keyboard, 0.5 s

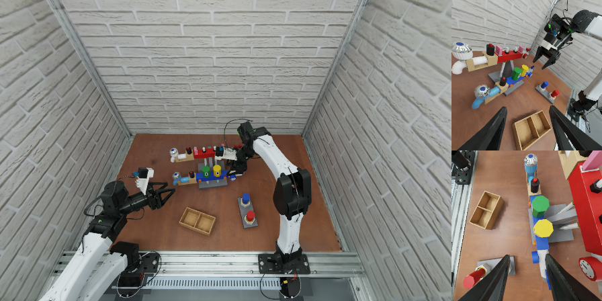R 12 704 484, -55 83 -6, -2 5 100, 53. L -231 664 364, 76 25 60, 64 -42 -64, 63. Camera 889, 0 77 64, 100 0 0

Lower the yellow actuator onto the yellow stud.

R> d65 r24 s75 i6 e21 j21 L> a35 r7 w10 i13 q1 j10
